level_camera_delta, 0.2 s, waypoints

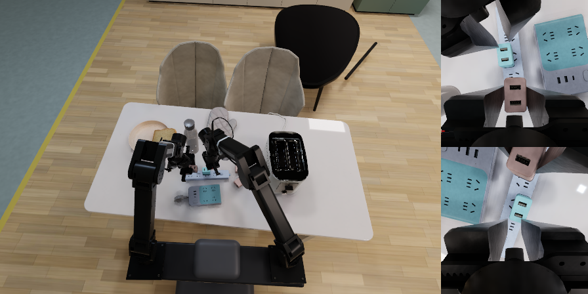R -36 1018 495, -15 99 -6, -36 1 93, 17. L -107 1012 481, 37 93 7, -8 11 -99, 26. Camera 1131, 2 86 51, 100 -2 0

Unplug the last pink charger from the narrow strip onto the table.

R514465500497478519541 L519490488532525505474
